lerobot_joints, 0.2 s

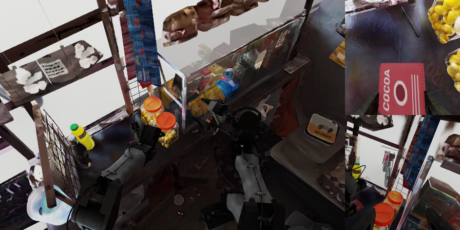R joints -24 55 30 32 -60 -11, 308 -206 309, 80 60 6, 55 -77 30, 71. L joints -40 101 63 -26 -26 -36, 353 34 71, 58 10 -81, 7 -100 -7, 63. Camera -112 41 970, 53 -18 -83, -34 -94 -1
{"right_j1.pos": -23.7, "right_j2.pos": 55.3, "right_j3.pos": 30.3, "right_j4.pos": 32.2, "right_j5.pos": -60.3, "right_j6.pos": -11.3, "right_grip.pos": 77, "left_j1.pos": -39.7, "left_j2.pos": 101.4, "left_j3.pos": 62.8, "left_j4.pos": -26.2, "left_j5.pos": -26.1, "left_j6.pos": -36.4, "left_grip.pos": 68}

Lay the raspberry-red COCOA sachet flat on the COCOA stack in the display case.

{"right_j1.pos": -18.8, "right_j2.pos": 56.4, "right_j3.pos": 23.4, "right_j4.pos": 49.6, "right_j5.pos": -68.7, "right_j6.pos": -15.2, "right_grip.pos": 95, "left_j1.pos": -37.1, "left_j2.pos": 88.4, "left_j3.pos": 61.8, "left_j4.pos": -26.0, "left_j5.pos": -16.8, "left_j6.pos": 2.2, "left_grip.pos": 60}
